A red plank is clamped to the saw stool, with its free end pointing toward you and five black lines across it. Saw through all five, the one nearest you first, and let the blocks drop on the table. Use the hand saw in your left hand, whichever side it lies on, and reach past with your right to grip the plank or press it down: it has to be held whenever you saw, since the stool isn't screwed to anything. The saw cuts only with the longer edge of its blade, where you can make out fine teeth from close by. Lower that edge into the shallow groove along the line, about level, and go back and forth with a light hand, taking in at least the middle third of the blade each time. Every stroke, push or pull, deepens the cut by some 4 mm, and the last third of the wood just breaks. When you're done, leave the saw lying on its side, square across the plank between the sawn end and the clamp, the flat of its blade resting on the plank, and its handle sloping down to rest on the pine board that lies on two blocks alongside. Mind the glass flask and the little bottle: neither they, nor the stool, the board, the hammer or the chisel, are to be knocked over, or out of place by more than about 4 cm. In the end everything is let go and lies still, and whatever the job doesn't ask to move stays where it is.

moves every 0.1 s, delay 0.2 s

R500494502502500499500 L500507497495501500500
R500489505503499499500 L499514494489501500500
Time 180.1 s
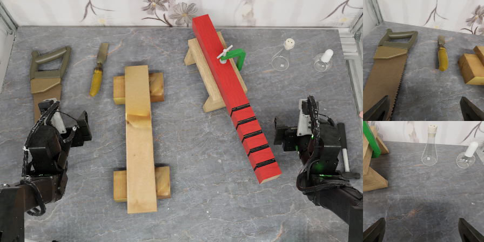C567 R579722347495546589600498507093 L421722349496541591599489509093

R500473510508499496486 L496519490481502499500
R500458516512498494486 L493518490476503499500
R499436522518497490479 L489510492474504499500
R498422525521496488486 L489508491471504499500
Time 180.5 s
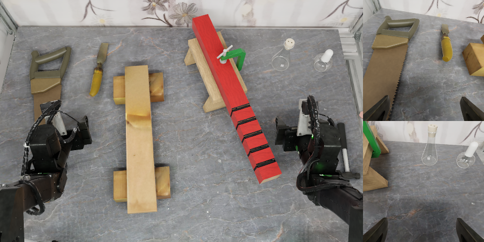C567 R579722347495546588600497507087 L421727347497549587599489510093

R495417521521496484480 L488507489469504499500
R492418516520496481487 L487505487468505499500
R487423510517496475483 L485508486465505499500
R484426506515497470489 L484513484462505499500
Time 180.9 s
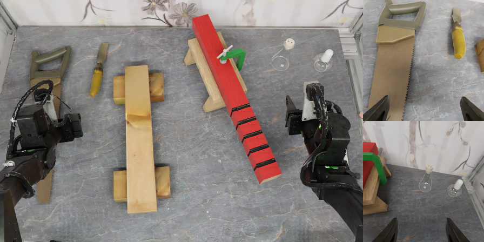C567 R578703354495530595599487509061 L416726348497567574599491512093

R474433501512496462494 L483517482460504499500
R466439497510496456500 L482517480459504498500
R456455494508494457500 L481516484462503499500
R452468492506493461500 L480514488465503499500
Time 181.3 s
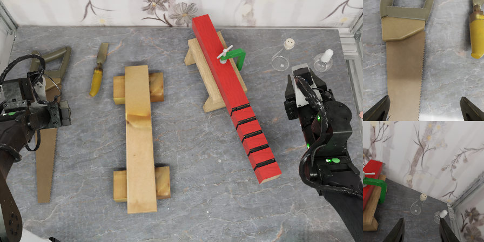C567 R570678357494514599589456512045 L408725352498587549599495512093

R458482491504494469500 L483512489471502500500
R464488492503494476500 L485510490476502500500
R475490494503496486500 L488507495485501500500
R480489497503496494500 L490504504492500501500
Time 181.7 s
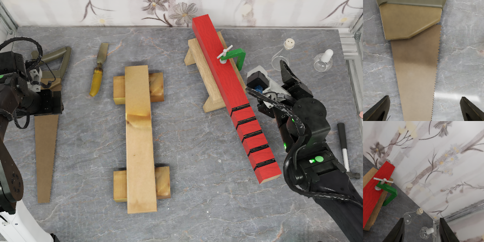C567 R552670355486512598566427518045 L402728356499597525599498511093

R489489500502498498500 L493502502496500501500
R494489501 L496501499496500501500
R498489502 L498502495496500500500
R498490501 L498502495496500500500
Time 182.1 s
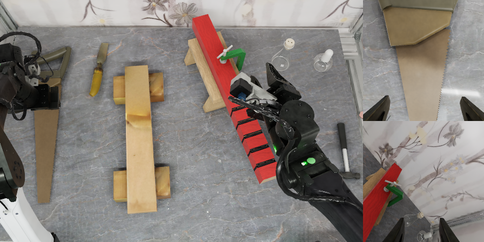C567 R546670353482513598559422521045 L399729359499598520599499511093

R498490501 L498503494496500500500
R498490501 L498503494496500500500
R498491501 L498502495496500500500
R499494501 L498501496
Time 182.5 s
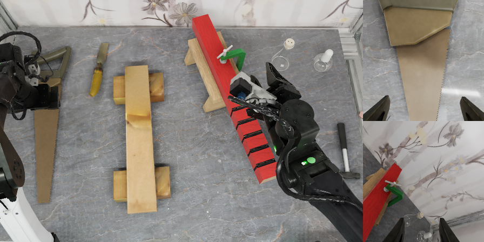C567 R546669353482513598559422521045 L399729359499598520599499511093

R500497501 L498501498
L499500498
hold
hold
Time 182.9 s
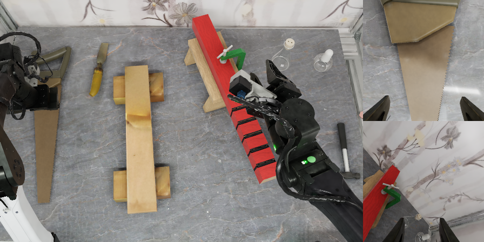C567 R546668353482512598559422520045 L398729358499599517599499512093

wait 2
L499504505502501500500
L498508508503501501500
L498516510503501501500
L498523510
L499525507
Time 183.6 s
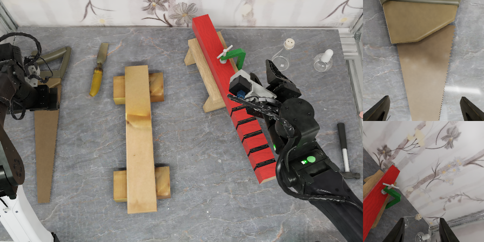C567 R546668353482512598559422520045 L398730358498598517599500511093

L500526502
L501524499
L501523499
L502521499
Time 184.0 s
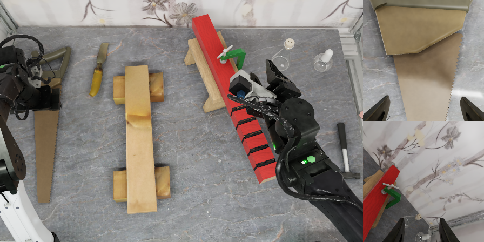C567 R546668353482512598559422520045 L397736361498598519599500511093

L502521497499500499500
L502519496
L503517495
L503515493498500499460
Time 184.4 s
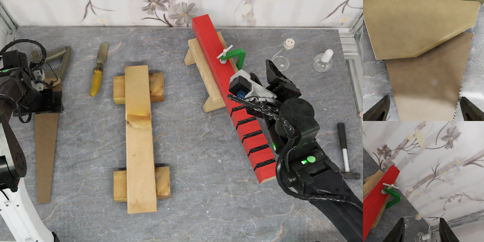C567 R546668353482512598559422520045 L397740361498598519599500511093

L504515492497500499460
L502515491496500500460
L502515491496500500460
L502515491496500500460
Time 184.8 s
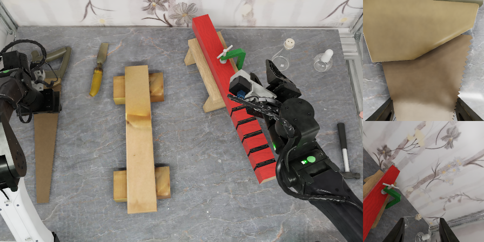C567 R546668353482512598559422520045 L397741362499598520599499510077

L502515491496500500490
L502515491496500500490
L502514491496500500490
L502514491496500500490
L502514491496500500490
L502514491496500500490
L502514491496500500490
L502514491496500500490
L502514491496500500490
L502514491496500500490
L503511488495500500490
L503507486494500499490
L504496483492500499490
L505485481491500498490
L506467480491500498490
L507451480491500499490
L507442484494500499490
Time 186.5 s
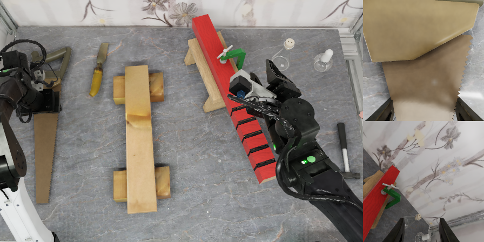C567 R546668353482511598559422520045 L398740361499598518599499510077

L507436490
L504439502506500502490
L501442515513500503490
L500448521516500503490
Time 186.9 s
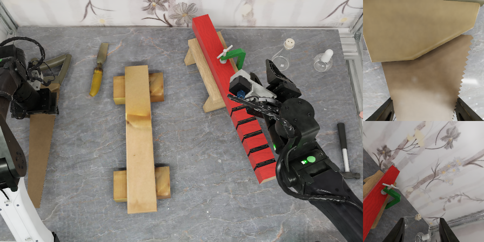C567 R546668353482511598559422520045 L399733354502600504599498511077

L500450523517500503490
L501452523517501503490
L501453522516500503490
L501454522516500503490
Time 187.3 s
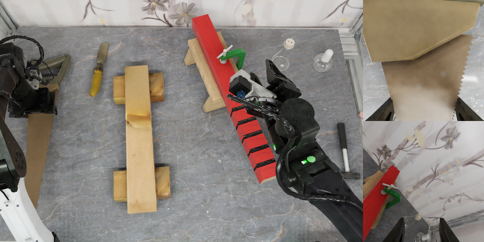C567 R546668353482511598559422520045 L399731353501600502599498511077

L501454522516500503490
L501457520515500503490
L500465516513500502490
L499479510508500501490
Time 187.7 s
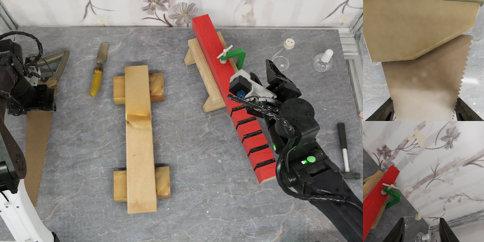C567 R546668353482511598559422520045 L399728355500600505599499511077

L499493505504500500490
L500503501
L501506499
L501505499
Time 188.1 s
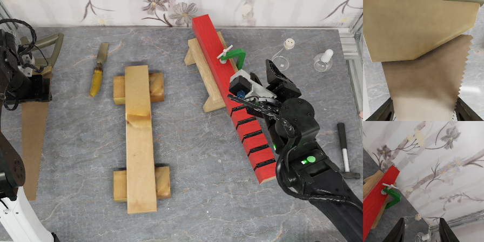C567 R546668353482511598559422520045 L399718359497599517599501510077

L501505499
L501505499
L501505498
L501506498
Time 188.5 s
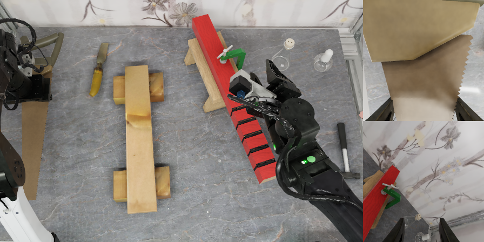C567 R546668353482511598559422520045 L399718359498598518599501510077

L501505498
L501504498
L500503499
L500503499
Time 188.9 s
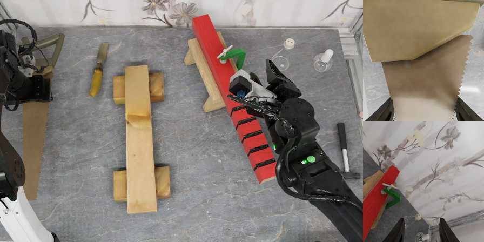C567 R546668353482511598559422520045 L399719359498598517599500510077

L500502500
hold
R497497496502501496500 L507499498499494499490
R494494492504501491500 L513497495498488498490
R484487481509500483500 L531490491497479497490
R477480471513500476500 L547483486496472496490
R468477458518501472500 L563475482497463497490
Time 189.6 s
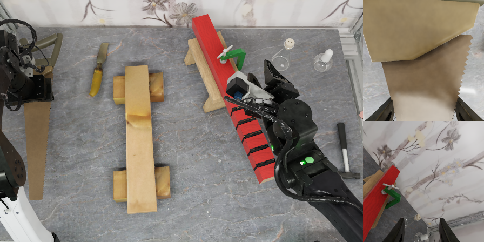C567 R544667353482511598555419519045 L401719359499599517599499517077

R466479450520502470500 L569466478499456498490
R464492448519504473500 L566463478501450500490
R465501450517505477500 L557467478502446502490
R466516455514506484500 L545477476501445505490
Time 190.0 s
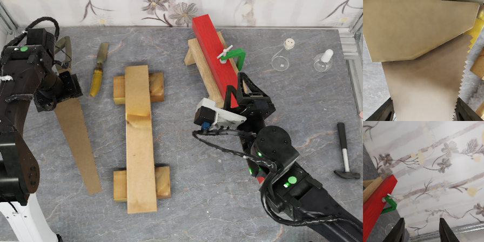C567 R528660339476499597533406507045 L424716356501599513589493545077

R465528461511505488500 L537483475500444507490
R464544469507504491500 L531485475500448508490
R463549474505503494500 L527485476500452509490
R463552483504501496500 L520484481501462509490
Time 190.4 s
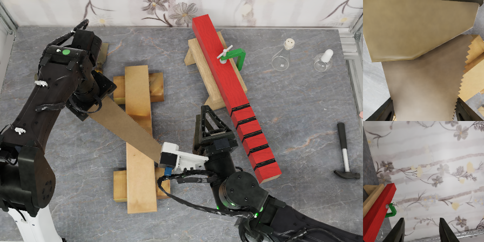C567 R513664325471491595518402496045 L444712351500599512565491576077

R462555490502499497500 L513485485500470510490
R466555500501499496500 L503490489499481511490
R465551507500499496500 L495494491498489512490
R469540511500499497500 L488500492497495513490
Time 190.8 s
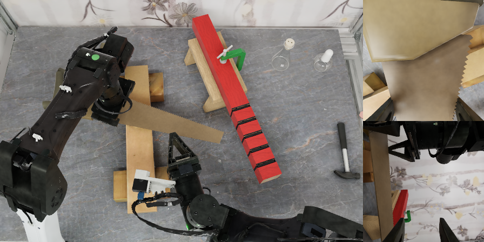C567 R495688319467493594505400495045 L460708346499599512530489595077

R474534511500499497500 L483504493496499513490
R484526509500500496500 L481504493496501513490
R490522507499500496500 L481503493496501513490
R497514505499500496500 L481503493496501513490
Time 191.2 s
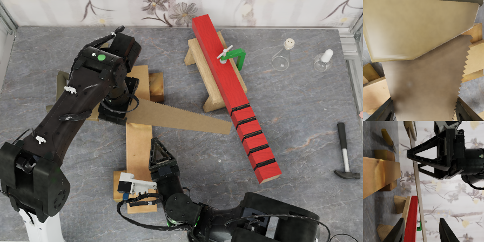C567 R485702321467496594501400496045 L463707345499599513525487596077

R500508503 L481503493496501513490
R501507502 L481503493496501513490
R501507501 L482502493496501512490
R501507501 L485500494497501510490
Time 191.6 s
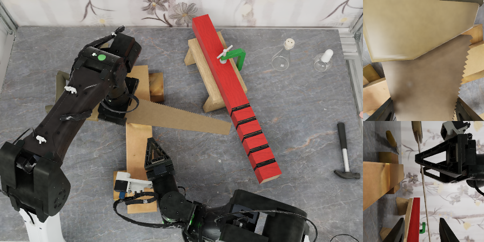C567 R483706323467497594499400496045 L463707345498599513525488596077

R501508501 L488498496498501507490
R501507501 L492498497499500505490
R501507501 L496500498
R501506500 L498501499
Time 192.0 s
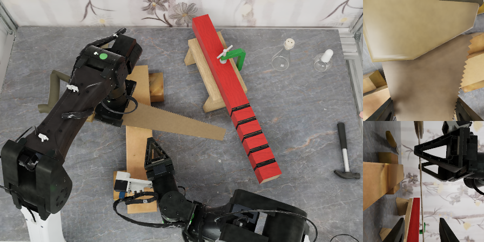C567 R482706323467496594499400496045 L459707344489599510527493596077

R501505500
R501504499
R501503499
R501502500
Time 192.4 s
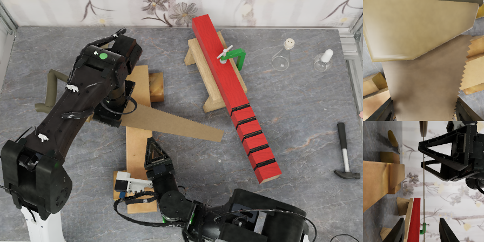C567 R482706323467497594498400496045 L458707344487599510527494596077

R501502499
R501502499
hold
hold
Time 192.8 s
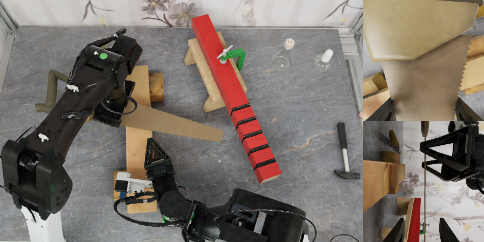C567 R482707323466498594497400497045 L458707344487599510527494596077

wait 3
R496500506500499500500
R491501512499497499500
R485500526499497499500
R480496536499497500500
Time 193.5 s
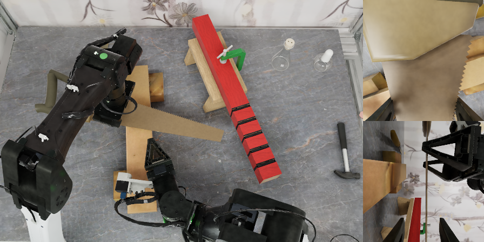C567 R483708323466498594496400497044 L458707344487599510527494596077

R481492537500498501493
R485492532500499502493
R489494522500499502486
R491494516500500502490
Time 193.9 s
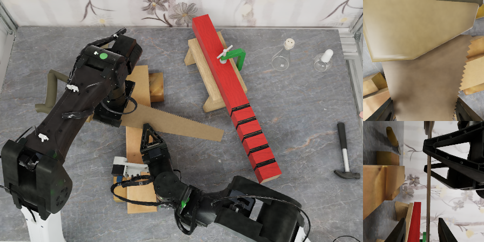C567 R479707335466499594495400497040 L458707344487599510527494596077

R494494509500500503467
R496493505501500503471
R497495503501500503489
R498499502 L501499498
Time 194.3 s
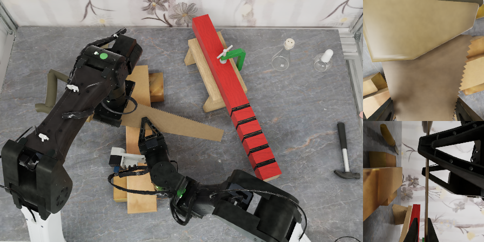C567 R477706339467498594496400497007 L458707344487599510527494596077

R498499502 L501499498
R498499502 L501499499
R498498502 L501499498
R498498502 L501499498
R499498502 L502499498
R499498502 L502499498
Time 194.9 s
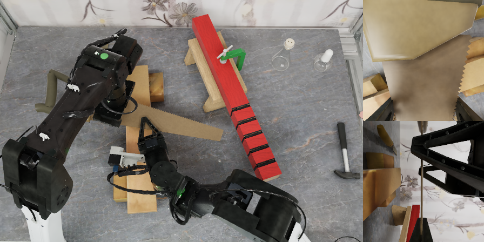C567 R477706339467497594497400496002 L458708344486599510527494596077

R499498502 L502498498
R499498502 L502498498
R500498501 L502498498
R500498501 L503499498
R500498501 L503499498
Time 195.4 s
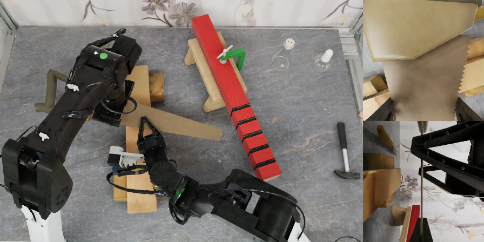C567 R477706339467497594497400496002 L457708344486598510527494596077

R500498501 L503499498
R500498501 L503499498
R500498501 L502499498
L502499498
R501476500504499511498 L502498498500500499516
R502454500508499521498 L501499497499500499516
R501453500508499521499 L502491495499501499515
R500446498509500523499 L498484496499501500500
R498448496507498522499 L496465502506512494500
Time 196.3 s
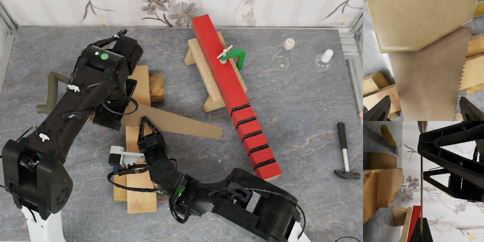C567 R477707340466499594495400497002 L459708343488599509527495596091

R496452495504496521499 L497449507512523487500
R498455496499492519499 L490435505522542483488
R499454497495489518499 L481428504531557482488
R503447497490485519499 L473439497535563490481
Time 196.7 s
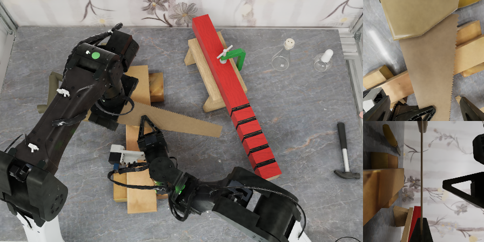C567 R476709341465502594493400500002 L461697341499599514539488591090

R504441496487483520499 L472454493536564497487
R506439495483480519499 L478471492537564506483
R506442493480478517499 L481480493538563511489
R508450491477478512499 L485485493541561517494
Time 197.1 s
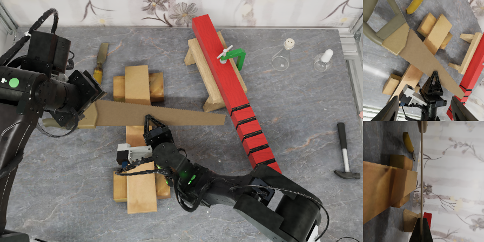C567 R479710343455521587488402518002 L450675333526589537574457552067

R507457489476478508499 L486486493544560520500
R504458488476478506499 L489491494546559524500
R501456487477478505499 L490494495547558526500
R499453486478479505499 L493501498546556529500
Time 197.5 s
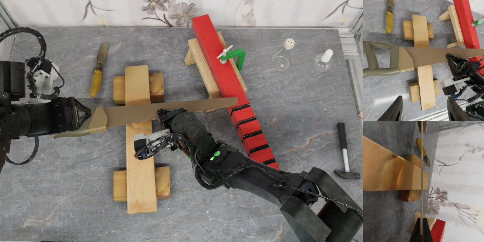C567 R487707345445542572483410540002 L445671326539580545591458497059

R497452485479480504499 L495505499546555531500
R495453485481480504499 L496509501541549529500
R494461485482480502499 L496511503538543527500
R492474489484482502499 L496510506531534522500
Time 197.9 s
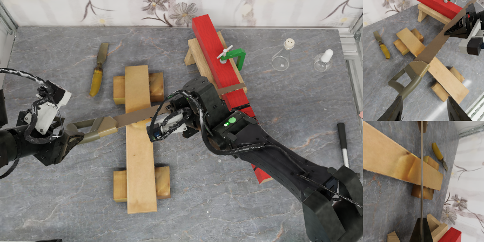C567 R493702346440565547471428563002 L444672318548571551576496435059

R492483491486484501499 L496511507526528518500
R492489490489487501499 L496507510519519512500
R491487490491488502499 L495506511514512508500
R486480495497491506499 L495503512509506504500
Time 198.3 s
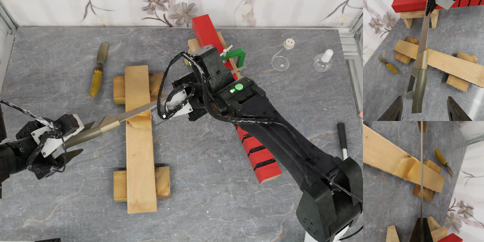C567 R495695349439573532464438570002 L444676314551569551551524417059

R481475501502492509499 L495502513506501502500
R480475499503493511499 L495501513505500500500
R481476496503493511499 L495501513505499500500
R482478494503493511499 L495501513505500500500
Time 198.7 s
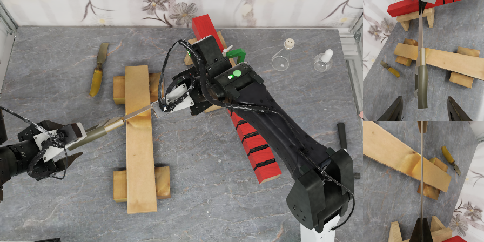C567 R496696351443578526459446573002 L444677313552568551541532415059

R481478493503493511499 L495501513504500500500
R481478493503493511499 L494501514504500500500
R481478493503493511499 L495501512504500500500
R482479494503493510499 L497501510
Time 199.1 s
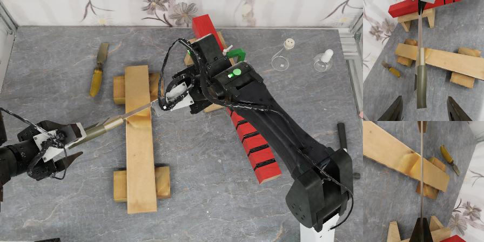C567 R496696351443578526459445573002 L444677314552568552542533415059

R485480495503494509499 L499500506
R489483495502496507499 L499499503
R493486495502497505499
R496489496502498503499
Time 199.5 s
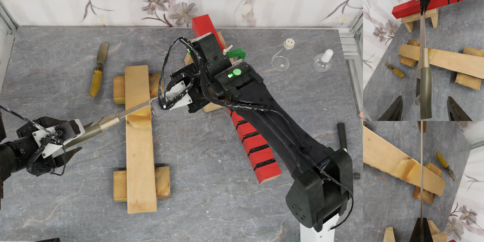C567 R493694351437574525460442571002 L443677317552566554541536416059

R499491496
R501493497
R502495498
R502498499
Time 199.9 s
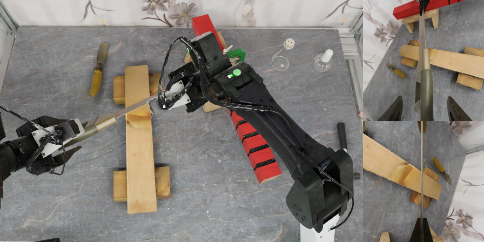C567 R491692351434571524460440569002 L443677317552566554541536416059

R501502499
R501505500
R501505500
R501505500
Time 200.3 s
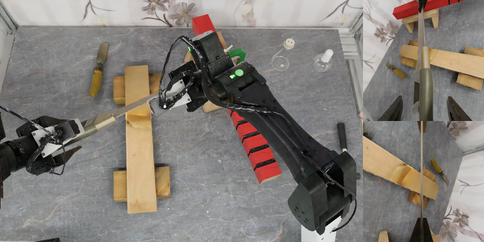C567 R491690350433570525461439568002 L443677317552566554541536416059

R501505500
R501505500
R501504500
R501504500
R501504500
R501504500 L499499507504498502500
R501504500 L499499514508496503500
R501504500 L500500522514494505500
R501503500 L501500527520492507500
